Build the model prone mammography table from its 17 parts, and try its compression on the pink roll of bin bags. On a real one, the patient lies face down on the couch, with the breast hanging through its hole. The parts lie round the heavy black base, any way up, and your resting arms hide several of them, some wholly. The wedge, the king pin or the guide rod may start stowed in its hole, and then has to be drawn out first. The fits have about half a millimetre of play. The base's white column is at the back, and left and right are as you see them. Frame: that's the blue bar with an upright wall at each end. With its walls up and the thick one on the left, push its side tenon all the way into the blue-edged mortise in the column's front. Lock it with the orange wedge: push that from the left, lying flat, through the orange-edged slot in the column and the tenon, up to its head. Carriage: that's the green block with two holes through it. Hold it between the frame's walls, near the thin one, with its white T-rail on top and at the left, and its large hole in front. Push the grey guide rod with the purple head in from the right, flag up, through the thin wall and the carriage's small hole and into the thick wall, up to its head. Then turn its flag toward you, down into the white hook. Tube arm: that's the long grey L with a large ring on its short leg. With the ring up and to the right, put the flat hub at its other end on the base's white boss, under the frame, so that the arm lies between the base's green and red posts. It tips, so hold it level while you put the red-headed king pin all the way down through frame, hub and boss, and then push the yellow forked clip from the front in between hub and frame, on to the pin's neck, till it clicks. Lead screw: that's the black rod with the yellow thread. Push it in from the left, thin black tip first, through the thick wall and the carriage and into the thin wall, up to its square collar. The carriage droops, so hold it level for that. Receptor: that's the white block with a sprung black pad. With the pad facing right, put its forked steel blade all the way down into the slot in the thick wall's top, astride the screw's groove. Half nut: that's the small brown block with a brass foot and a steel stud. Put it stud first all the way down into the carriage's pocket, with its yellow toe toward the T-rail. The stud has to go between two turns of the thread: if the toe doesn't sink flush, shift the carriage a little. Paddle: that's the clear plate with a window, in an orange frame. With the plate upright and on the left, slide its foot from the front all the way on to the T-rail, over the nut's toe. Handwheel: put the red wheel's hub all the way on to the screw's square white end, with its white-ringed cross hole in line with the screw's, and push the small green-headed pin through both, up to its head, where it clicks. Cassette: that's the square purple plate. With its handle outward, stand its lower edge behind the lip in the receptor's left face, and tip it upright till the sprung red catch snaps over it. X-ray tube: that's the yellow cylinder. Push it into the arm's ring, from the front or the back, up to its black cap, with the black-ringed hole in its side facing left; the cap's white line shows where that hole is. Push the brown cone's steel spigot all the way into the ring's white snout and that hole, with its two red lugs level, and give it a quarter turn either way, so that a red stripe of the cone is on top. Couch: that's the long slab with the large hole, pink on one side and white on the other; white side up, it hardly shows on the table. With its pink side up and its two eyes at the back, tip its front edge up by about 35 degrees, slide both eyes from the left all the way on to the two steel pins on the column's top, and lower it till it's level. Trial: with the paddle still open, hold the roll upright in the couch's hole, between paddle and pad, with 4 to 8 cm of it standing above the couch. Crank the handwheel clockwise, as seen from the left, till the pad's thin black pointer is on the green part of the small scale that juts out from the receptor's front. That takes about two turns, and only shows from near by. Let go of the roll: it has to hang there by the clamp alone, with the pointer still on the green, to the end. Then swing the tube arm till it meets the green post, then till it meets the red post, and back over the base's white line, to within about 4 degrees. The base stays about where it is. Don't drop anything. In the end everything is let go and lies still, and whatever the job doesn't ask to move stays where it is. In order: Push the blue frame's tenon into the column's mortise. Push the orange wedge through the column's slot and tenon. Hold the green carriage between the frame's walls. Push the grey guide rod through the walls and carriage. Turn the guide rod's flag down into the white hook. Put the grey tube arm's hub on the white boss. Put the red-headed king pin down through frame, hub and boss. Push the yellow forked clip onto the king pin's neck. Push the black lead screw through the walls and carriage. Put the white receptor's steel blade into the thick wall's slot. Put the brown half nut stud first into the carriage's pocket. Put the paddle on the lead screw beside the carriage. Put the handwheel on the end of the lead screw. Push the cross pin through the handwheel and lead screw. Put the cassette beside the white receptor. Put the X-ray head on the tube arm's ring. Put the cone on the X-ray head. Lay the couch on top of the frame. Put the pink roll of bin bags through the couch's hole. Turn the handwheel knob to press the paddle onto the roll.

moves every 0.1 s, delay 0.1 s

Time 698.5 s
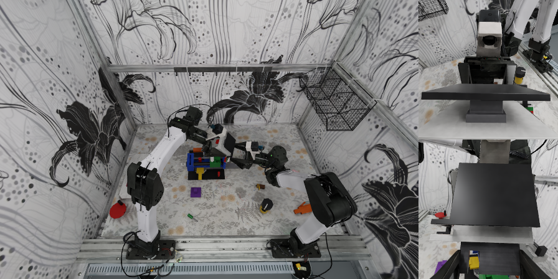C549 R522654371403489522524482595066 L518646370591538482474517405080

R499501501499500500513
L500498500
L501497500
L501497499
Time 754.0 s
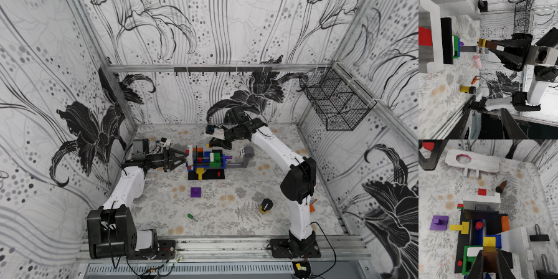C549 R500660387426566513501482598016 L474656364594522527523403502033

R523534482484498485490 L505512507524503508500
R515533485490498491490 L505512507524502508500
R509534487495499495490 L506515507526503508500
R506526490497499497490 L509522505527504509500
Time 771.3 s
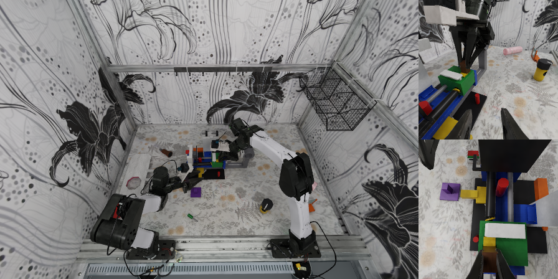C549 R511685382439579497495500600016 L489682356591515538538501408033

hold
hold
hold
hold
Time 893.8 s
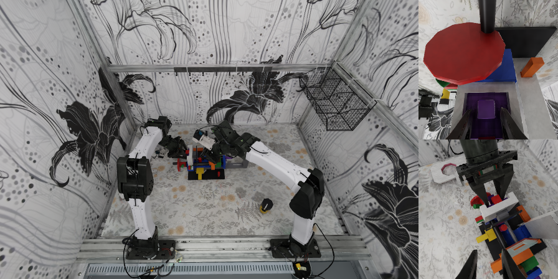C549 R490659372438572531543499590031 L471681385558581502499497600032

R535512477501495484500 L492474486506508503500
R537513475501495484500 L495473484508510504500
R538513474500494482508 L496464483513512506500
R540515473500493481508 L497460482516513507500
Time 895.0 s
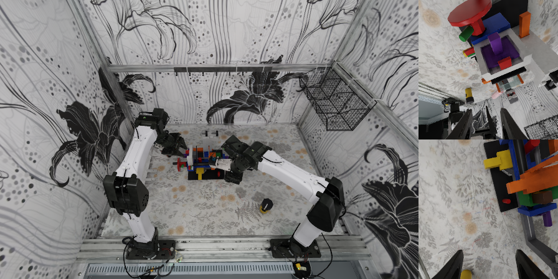C549 R519674354474594521526486596064 L471660373553584510528472592032

R544509469496489481500 L493475480516512509500
R542508470496490482500 L493477482515511509500
R545508469495489481500 L493478481515512510500
R546506469495489481500 L493480481516513510500
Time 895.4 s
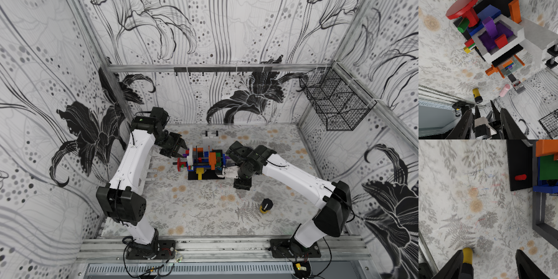C549 R531678346488598516515486598064 L472652366550585515542460582032

R543506470495489482500 L492482484515511510500
R545506469494488481500 L491482484516511510500
R547506469493488480500 L491484484516512511500
R544505471493489482500 L492487487514511510500
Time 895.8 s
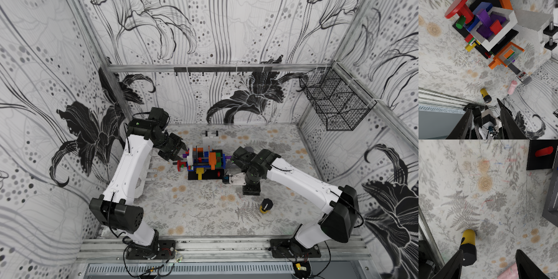C549 R541680340501599512505488599064 L473647360547586520554454570032

R546506471492488482500 L492488488514511511500
R548507470492488481500 L491489490515511512500
R546507472492489482500 L491490491514510511500
R541516478493491485500 L491489491517512513500
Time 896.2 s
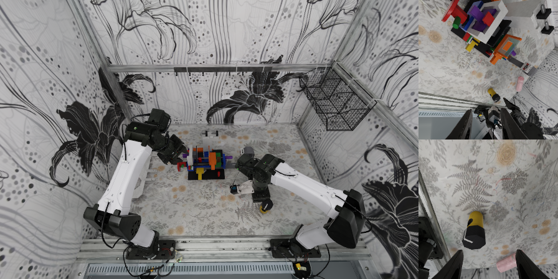C549 R552683333514599508494493600064 L474643356545586524565450557032

R535525484494493488500 L491488492518513514500
R527522488496495491500 L491490496515510512500
R516511494498496495500 L491490499517510512500
R509500498500497498500 L492490501518511514500
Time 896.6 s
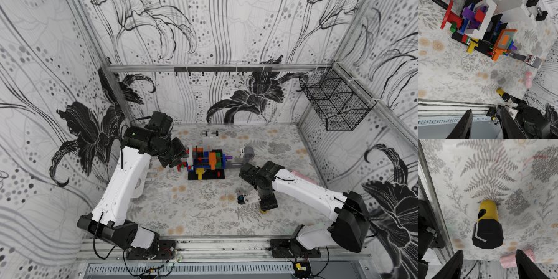C549 R560691329524597503488499599064 L474641352541587528576451542032

R508497497500498498500 L493489502521513516500
R510498495499498497500 L495487504523514516500
R510498494498499496500 L495487509524514517500
R509499494498499496500 L496487512524513517500
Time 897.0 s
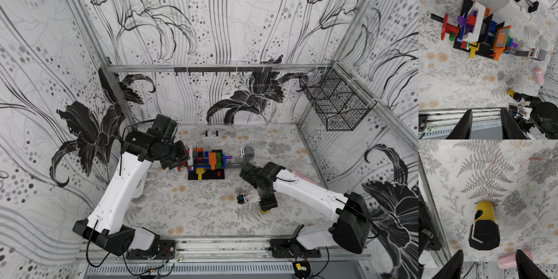C549 R560690329522597506486497599064 L476640349536587534586455524032

R508499495497500497500 L497486515525513518500
R506499495498500498500 L497485515525512518500
R504499497 L498482516526512518500
R502500498 L498480516526511517500
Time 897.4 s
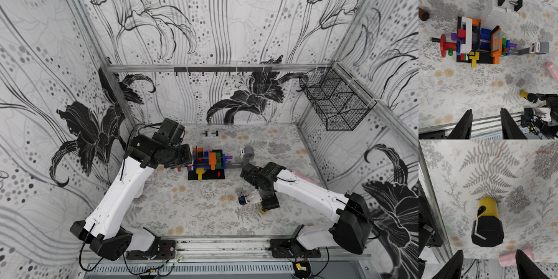C549 R561690328525597504486499599064 L478639350530585543594467501032

L498479515525510516500
L497479514524508515500
L495480514522506513500
L495480513520505511500
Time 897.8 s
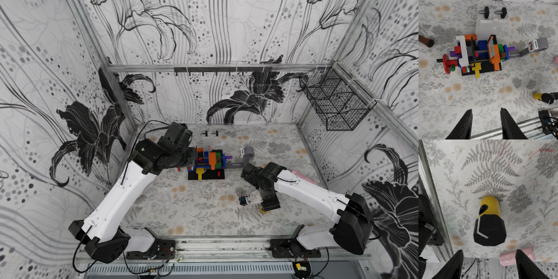C549 R562690328525597504486500599064 L481638351525581553597481483032

L495479513519504510500
L496478512519504509500
L496479511518503508500
L494481510515501506500
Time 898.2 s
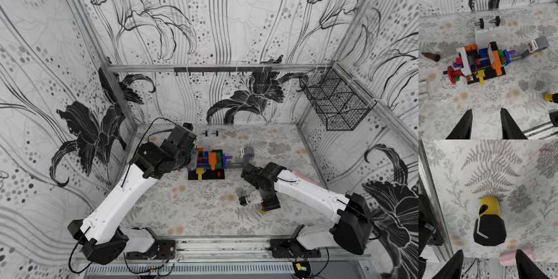C549 R562690328525597504486500599064 L482636352523577559596492473032

L492483510512499504500
L492484510510497502500
L492485509509497501500
L493485508509497500500
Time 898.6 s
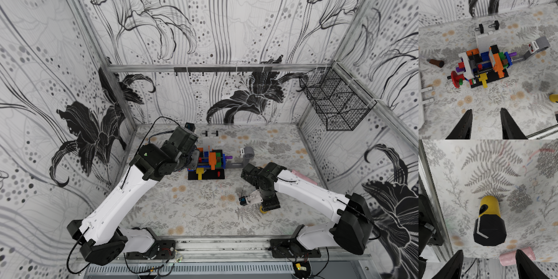C549 R562690328525597504486500599064 L482635352521575562596497471032

L493486508508497500500
L494487507507497500500
L495491504505498500500
L498495503503499500500
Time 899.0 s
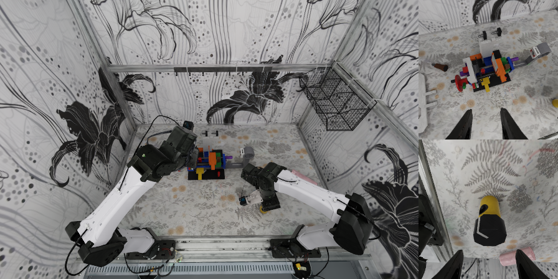C549 R562690328525597504486500599064 L481632353520572567596499472032

L499497501
hold
hold
hold
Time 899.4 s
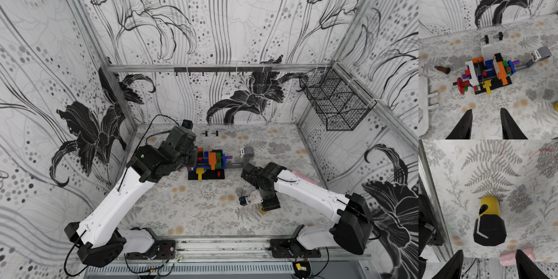C549 R562690328525597504486500599064 L481631354519570569596500473032

R502508500
R505515501
R506516501
R503514503
R500511504502499503500
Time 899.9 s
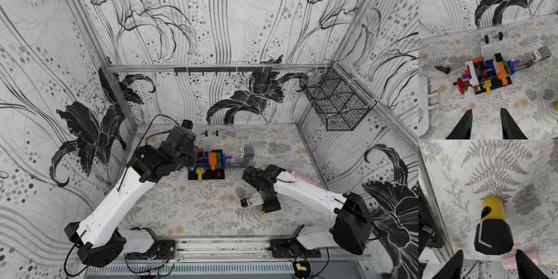C549 R564694327527596502487502599064 L481631354519570569596500473032

R500510504502499502500
R499508504
R499507504
R500507503
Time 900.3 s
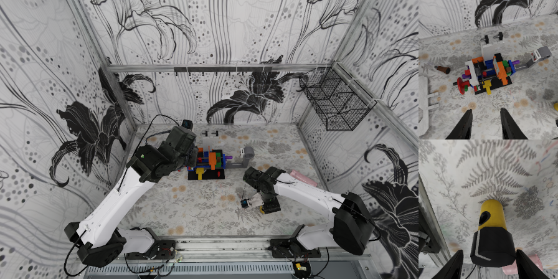C549 R565698328525597503487501599064 L481631354519570569596500473032

R501508503
R500507502
R499504503
R499501502
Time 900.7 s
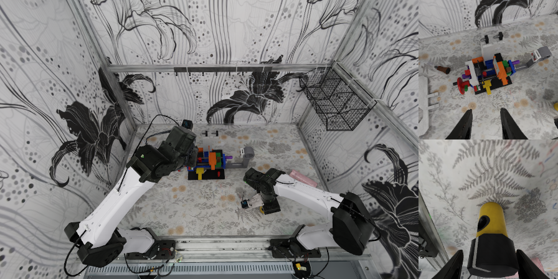C549 R565701328525597503487500599064 L481631354519570569596500473032

R499500502501500501460
R500500501500500500460
R500500501500500500460
R500500501500500500460
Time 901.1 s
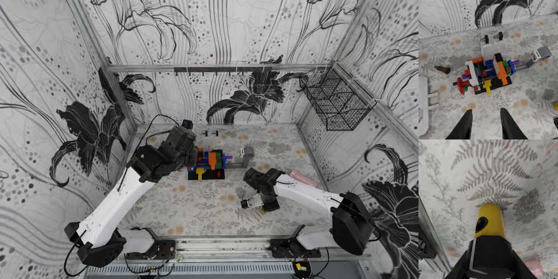C549 R565701328524597503487500599046 L481631354520570569596500473032

R500500501500500500460
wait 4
R499491501 L515503504502505499500
R498481502 L529506507504510497500
R498479502 L531507509504511497500
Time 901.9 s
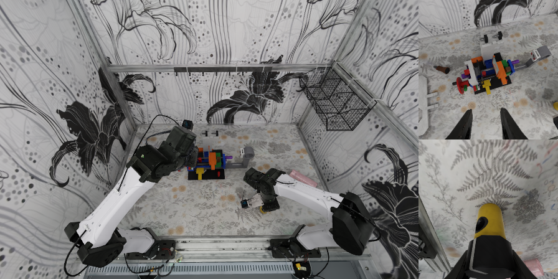C549 R565700329524597503486500599046 L482632354521570568596499471032

R498471503503500500490 L538506511506513496500
R500466503505501498490 L544503512509515495500
R501466503506501498490 L543505511508515496500
R499474508511502499490 L546505511509516495500
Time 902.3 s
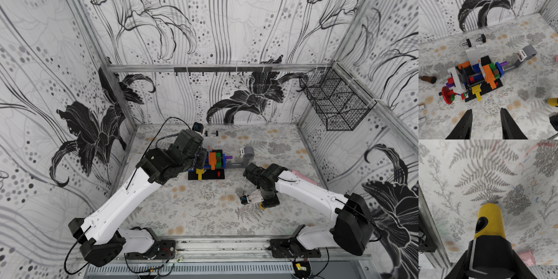C549 R564695331523597506486497599046 L490635355530568568592498462032

R498486511515503498490 L549504511510517494500
R497492510514503498490 L543504509509514495500
R493496517519505500490 L545505507510515495500
R490499521523506502490 L546504506511516495500
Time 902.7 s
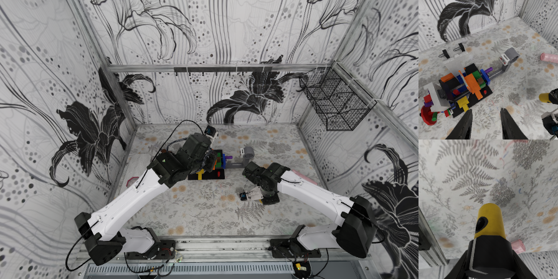C549 R563689334525595517488485598046 L503638356544561566584497447032

R487501524526507504490 L536502505509513496500
R484500527528508506490 L525499506507508497500
R483498528529509508490 L515496506505504497500
R482496528530509510490 L510498505504502498500
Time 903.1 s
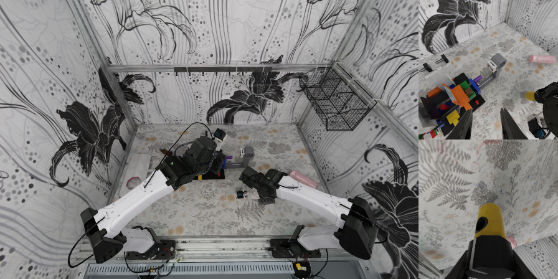C549 R561691339526591532491469595046 L511639356552556564578499438032

R481493526531509512490 L508501505
R481491525531510513490 L507502504
R480488524531510515490 L505502503
R480486523531510516490 L504503502
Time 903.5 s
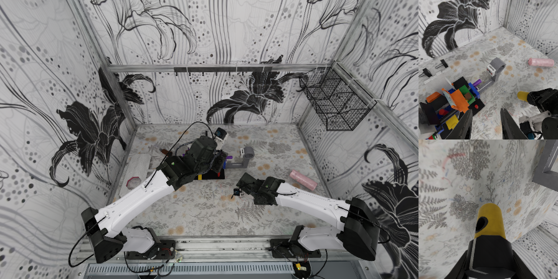C549 R557693345524581553500445584046 L512638357554553565578499437032

R481484521530510517490 L502502501
R481482519530510518490
R482480517530510520490
R483479515530510521490
